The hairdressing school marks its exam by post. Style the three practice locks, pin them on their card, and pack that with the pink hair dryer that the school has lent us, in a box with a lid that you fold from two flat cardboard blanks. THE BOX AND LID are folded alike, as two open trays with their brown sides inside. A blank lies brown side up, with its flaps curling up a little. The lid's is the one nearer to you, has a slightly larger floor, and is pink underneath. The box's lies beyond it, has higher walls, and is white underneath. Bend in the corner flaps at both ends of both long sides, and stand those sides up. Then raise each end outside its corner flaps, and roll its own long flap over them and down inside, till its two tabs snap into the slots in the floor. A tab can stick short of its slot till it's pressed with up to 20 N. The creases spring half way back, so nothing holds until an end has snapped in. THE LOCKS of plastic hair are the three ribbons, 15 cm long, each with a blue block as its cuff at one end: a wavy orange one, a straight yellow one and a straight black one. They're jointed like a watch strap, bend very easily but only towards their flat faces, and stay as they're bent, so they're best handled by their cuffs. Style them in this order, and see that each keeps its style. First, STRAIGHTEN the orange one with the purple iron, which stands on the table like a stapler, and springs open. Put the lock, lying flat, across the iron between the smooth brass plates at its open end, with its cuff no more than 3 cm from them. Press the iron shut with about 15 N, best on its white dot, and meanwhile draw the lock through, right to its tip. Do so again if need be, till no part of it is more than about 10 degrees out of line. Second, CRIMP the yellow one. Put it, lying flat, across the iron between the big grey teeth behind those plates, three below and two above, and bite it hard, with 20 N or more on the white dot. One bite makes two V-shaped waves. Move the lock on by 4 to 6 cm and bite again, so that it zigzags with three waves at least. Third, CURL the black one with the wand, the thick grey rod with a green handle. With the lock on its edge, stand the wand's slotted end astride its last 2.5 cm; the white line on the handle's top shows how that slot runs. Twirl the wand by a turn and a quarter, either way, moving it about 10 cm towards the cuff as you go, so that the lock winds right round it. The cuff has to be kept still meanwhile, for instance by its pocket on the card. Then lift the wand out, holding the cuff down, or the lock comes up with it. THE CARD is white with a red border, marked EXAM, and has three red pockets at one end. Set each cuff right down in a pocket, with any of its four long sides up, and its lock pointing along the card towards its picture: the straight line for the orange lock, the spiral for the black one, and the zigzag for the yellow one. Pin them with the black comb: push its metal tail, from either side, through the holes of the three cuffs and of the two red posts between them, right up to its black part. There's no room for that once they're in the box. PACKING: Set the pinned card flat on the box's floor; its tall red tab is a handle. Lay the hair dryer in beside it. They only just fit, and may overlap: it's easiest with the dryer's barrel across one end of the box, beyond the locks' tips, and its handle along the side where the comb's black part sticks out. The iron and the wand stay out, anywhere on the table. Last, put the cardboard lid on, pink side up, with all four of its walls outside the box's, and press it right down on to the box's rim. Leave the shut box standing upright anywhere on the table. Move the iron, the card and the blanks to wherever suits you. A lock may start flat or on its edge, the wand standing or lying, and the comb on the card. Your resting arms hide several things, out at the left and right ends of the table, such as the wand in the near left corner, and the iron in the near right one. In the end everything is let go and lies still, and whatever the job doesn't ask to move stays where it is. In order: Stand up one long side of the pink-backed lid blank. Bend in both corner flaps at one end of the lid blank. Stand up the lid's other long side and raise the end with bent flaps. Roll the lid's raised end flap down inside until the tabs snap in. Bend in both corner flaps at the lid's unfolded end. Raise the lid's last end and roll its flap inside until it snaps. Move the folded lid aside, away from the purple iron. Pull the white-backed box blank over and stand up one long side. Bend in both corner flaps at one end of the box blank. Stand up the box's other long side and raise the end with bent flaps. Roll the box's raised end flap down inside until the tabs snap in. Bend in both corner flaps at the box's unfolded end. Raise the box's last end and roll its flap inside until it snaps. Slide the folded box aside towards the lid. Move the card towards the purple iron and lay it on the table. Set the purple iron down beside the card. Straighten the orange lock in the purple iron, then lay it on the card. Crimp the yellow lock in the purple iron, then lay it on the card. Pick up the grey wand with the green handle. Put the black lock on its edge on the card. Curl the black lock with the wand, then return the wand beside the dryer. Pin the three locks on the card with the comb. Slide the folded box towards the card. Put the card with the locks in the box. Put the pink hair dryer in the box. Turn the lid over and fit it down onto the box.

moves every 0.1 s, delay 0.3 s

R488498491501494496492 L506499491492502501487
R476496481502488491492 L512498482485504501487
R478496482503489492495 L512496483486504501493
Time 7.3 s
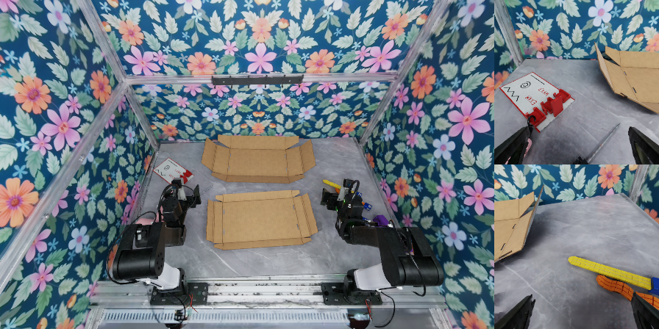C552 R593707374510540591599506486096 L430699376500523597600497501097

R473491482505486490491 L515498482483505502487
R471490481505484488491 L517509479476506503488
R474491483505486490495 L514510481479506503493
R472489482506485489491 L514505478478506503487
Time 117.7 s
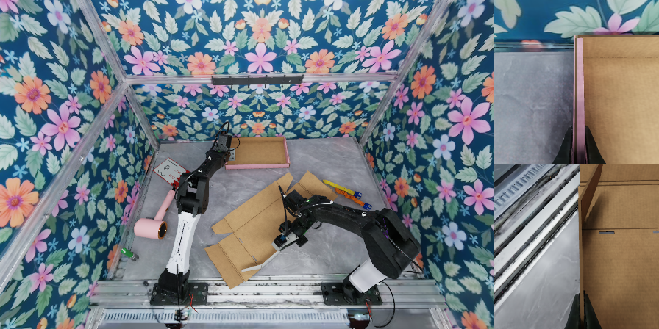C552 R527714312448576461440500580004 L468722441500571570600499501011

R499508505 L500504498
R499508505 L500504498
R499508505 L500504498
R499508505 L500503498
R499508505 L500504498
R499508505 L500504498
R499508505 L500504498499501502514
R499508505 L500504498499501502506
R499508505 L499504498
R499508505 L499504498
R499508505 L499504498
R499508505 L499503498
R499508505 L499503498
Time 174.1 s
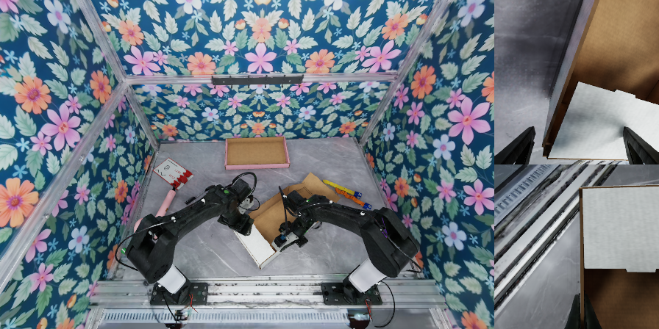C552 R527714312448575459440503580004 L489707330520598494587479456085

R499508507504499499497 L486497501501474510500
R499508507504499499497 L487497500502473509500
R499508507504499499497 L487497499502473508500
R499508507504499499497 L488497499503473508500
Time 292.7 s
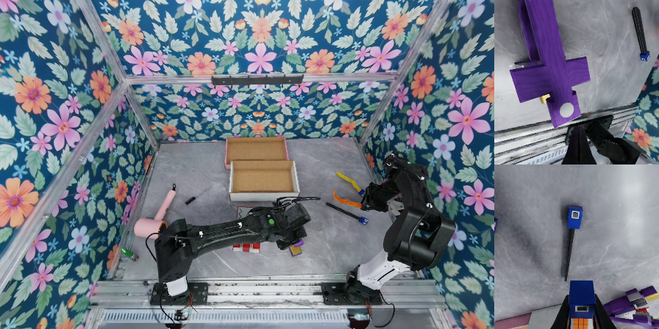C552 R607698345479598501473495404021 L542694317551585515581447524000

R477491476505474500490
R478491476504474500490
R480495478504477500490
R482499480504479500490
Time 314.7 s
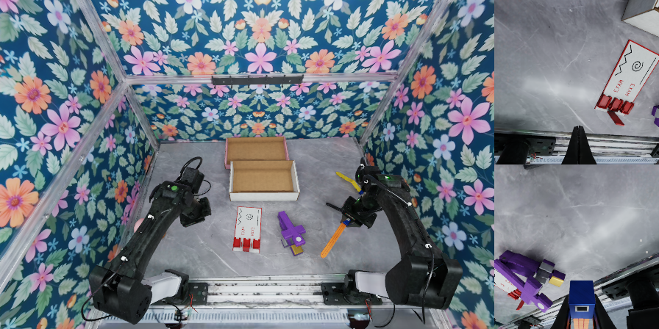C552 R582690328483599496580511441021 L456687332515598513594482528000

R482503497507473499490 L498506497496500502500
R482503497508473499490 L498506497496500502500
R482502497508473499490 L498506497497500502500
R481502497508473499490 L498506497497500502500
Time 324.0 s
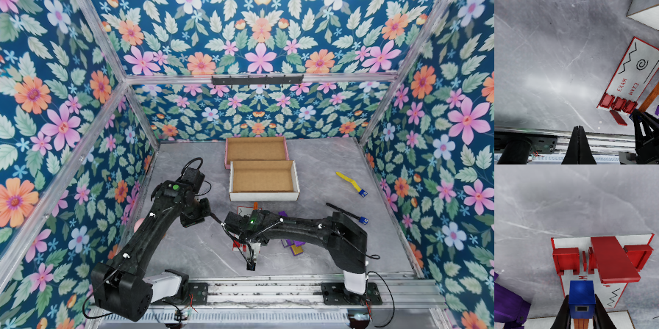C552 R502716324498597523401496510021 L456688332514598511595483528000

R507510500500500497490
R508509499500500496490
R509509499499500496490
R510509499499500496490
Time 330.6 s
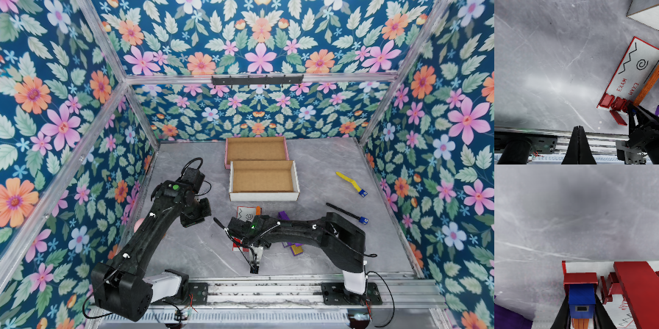C552 R505723324500597525400498509029 L456688332514598511595483528000

R501507499
R501507499
R501495497
R500484494
R500469493
R501455494
R499456496
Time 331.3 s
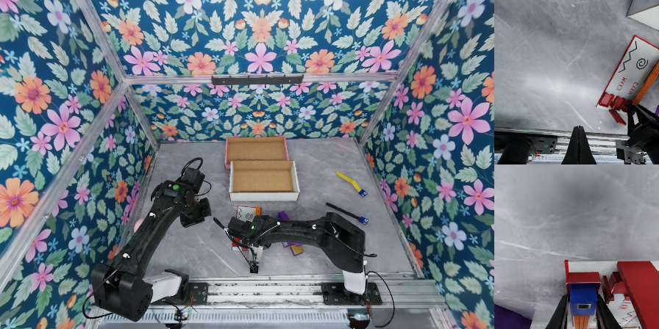C552 R505723324501597524401499510027 L456688332514598511595483528000

R500450495
R502447495
R501451495
R506450497500506503500
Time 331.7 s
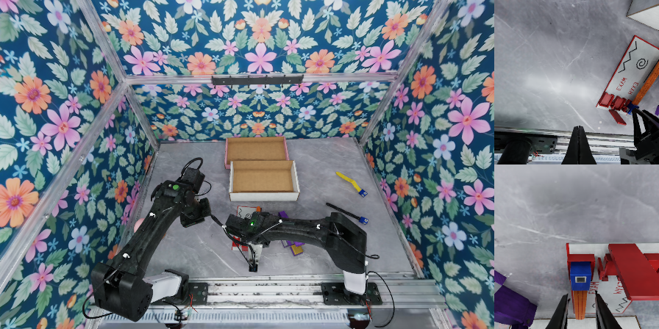C552 R505715324502597524401500511027 L456688332514598511595483528000

R513451498499510504500
R516458500499515505500
R517465501500517506500
R519474504500520507505
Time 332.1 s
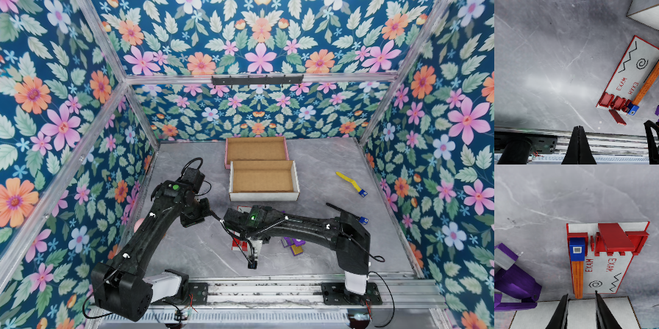C552 R505703324502597524401499515027 L456688332514598511595483528000

R519480504499523508505
R521485505499525509506
R523488504499527509500
R522489504499528510500
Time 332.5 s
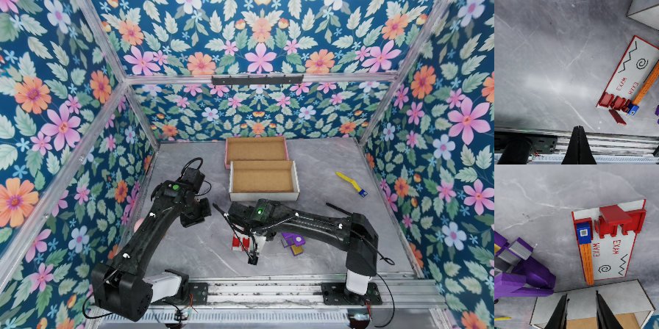C552 R510698326502597525406494533032 L456688332514598511595483528000

R519489505499528512500
R517489505500528513500
R516489506500529513500
R515489506500529513500
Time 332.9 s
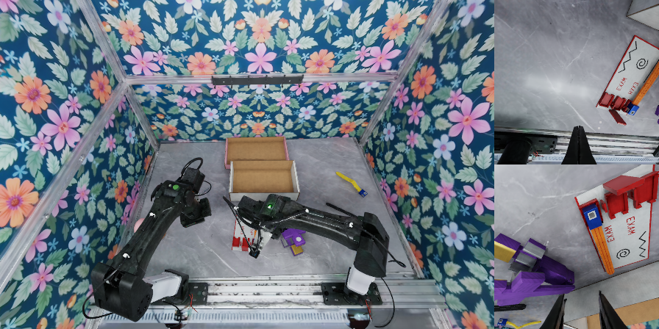C552 R518698329504597524418490556034 L456688332514598511595483528000

R515490506500529513500
R516490506500528512505
R515490506500528512505
R515490506500528513500
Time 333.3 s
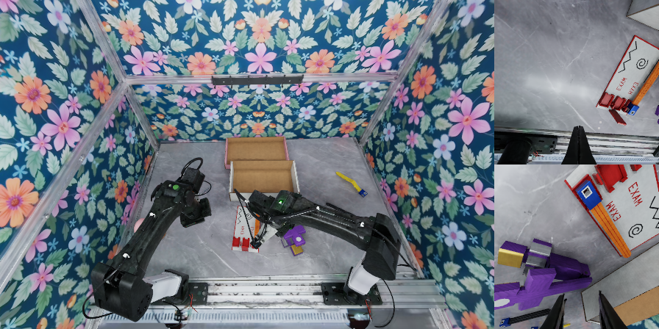C552 R525697332504597524437484576035 L456688332514598511595483528000

R515490506500529513500
R515490506500529513500
R514490507501528513500
R514491506500528513500
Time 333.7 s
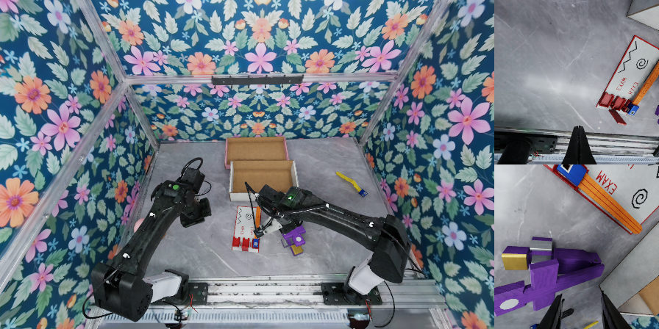C552 R531697334504597523457481588038 L456688332514598511595483528000

R514491506500528513500
R514490507501528513500
R514491507501528513500
R514491507501528513500
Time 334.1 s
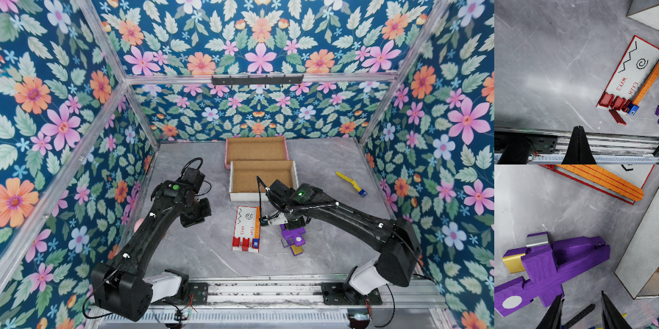C552 R537697336503598522484479596038 L456688332514598511595483528000

R513491508501528513500
R513490508501528513500
R513490508501528513500
R513491508501528512500
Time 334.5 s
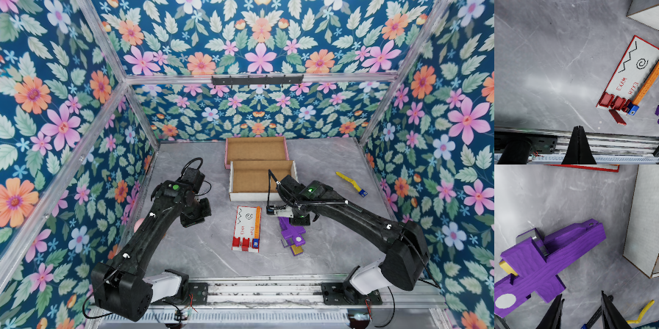C552 R544697339503598521512479597038 L456688332514598511595483528000

R513491507501528512500
R513491508502528512500
R513491508502528512500
R513490509502528513500
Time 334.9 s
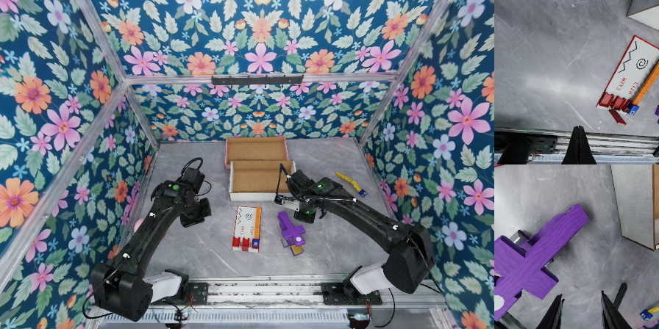C552 R550697342502598520540481590038 L456688332514598511595483528000

R513490509502528513500
R513491509502528512500
R513491509502527512500
R512491509502527512500
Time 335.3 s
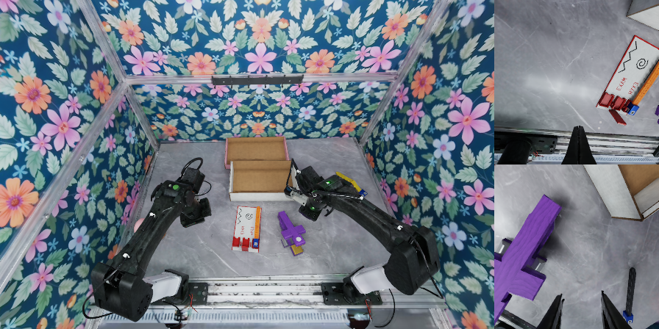C552 R558697345501598519567485573038 L456688332514598511595483528000

R513490510503527512500
R513490510503528512500
R513490510503528511500
R513490510503528511500
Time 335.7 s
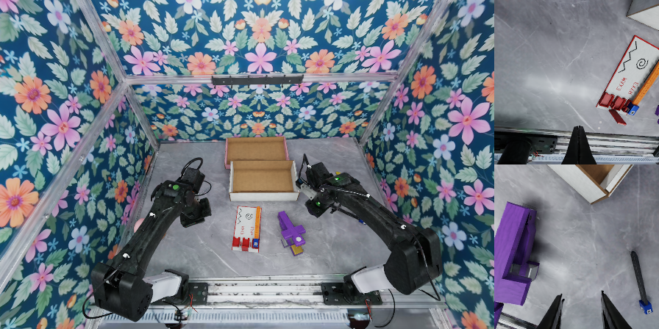C552 R564697347500598517585491553038 L456688332514598511595483528000

R512490511503527511500
R513490512503527511500
R513490513503528511500
R513490514503528511500
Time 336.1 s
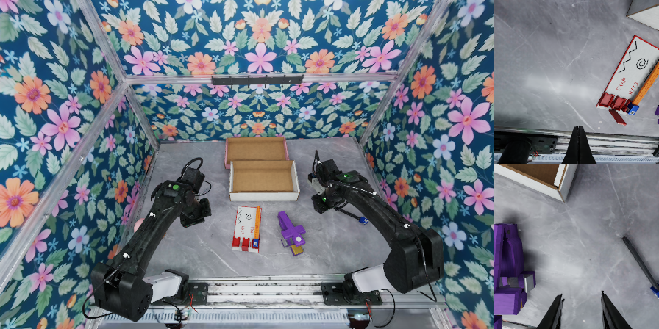C552 R571697349499599517596496528038 L456688332514598511595483528000

R512490515503528510500
R511490516503526510500
R509489516503523509500
R507488516504520508500
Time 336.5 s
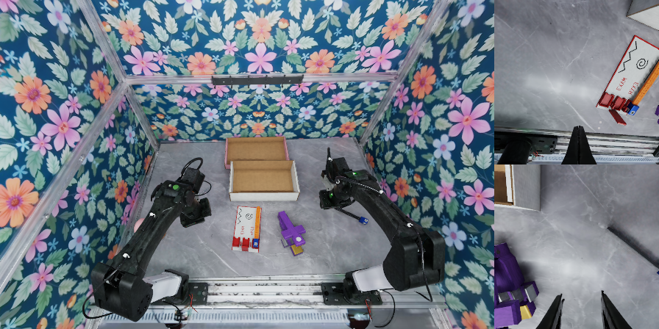C552 R576697350497599516600502504038 L456688332514598511595483528000

R502488514505514507500
R501488512504511506500
R501488513504511506500
R503488514504512506500
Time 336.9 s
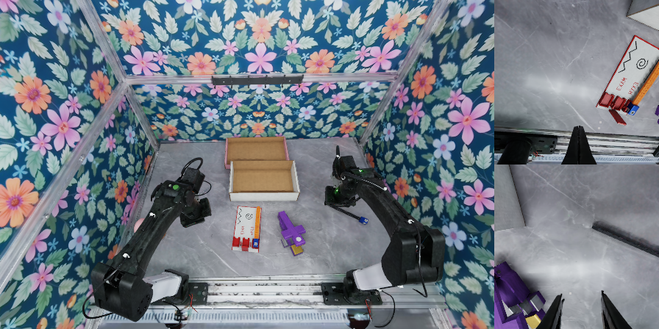C552 R580698352496599515598507482038 L456688332514598511595483528000

R505489513504513505500
R504489512504512505500
R501489511504508504500
R499488511505505504500
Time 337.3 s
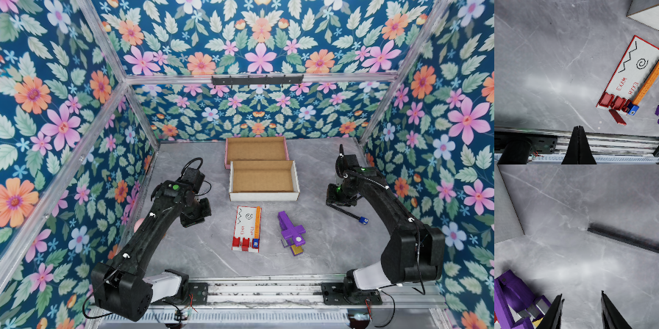C552 R582698353495599515596509473038 L456688332514598511595483528000

R497488510505503503500
R497488509505502503500
R497488509505502503500
R497488509505502503500
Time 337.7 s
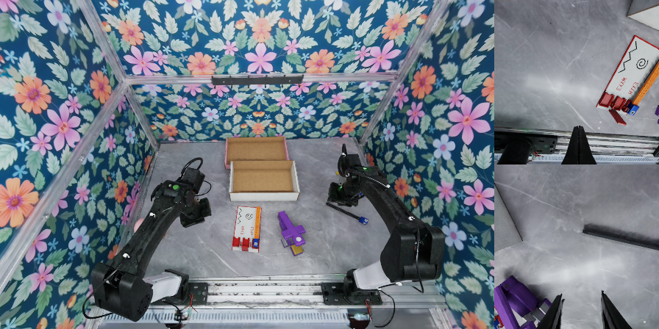C552 R583698354495599515594510468038 L456688332514598511595483528000

R498488509505502502500
R498488509505502502500
R498488509505502502500
R498488509505501502500
R498488509505501502500
R498488509505501502500
R498488509505501502500
R502488511505507503500 L515501498500500499500
R507490512504512504500 L530502496500500497500
R511493511502516505500 L542502494501500495500
